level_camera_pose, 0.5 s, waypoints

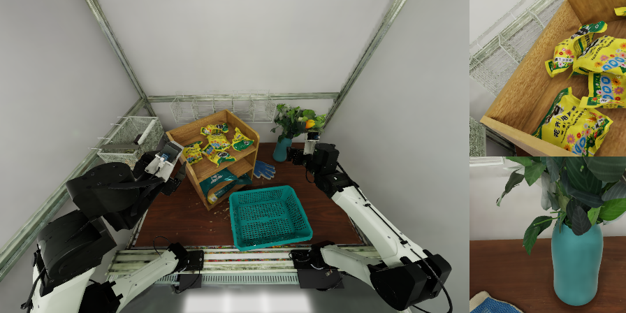R 296 479 449, -6 34 94, 100 9 4, 89. L -182 308 252, 16 25 96, 78 56 -28, 58. Camera 789, -1 76 65, 100 1 0
R574620362494534594600509504089 L455577313516525596578556472058

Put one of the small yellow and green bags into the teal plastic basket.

L466580315520534592555574461058
